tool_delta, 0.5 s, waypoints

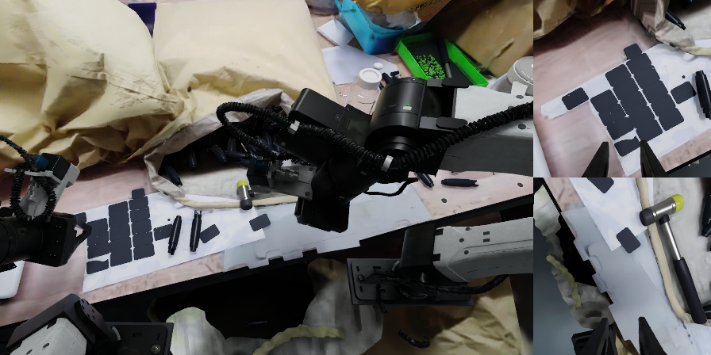R 65 436 219, -26 96 11, 20 -6 98, 27. L -308 456 195, 9 86 49, 98 0 -19, 28. Camera 553, 0 84 55, 100 -1 0

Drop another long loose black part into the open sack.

R408683456477499539499 L500500500500500500501
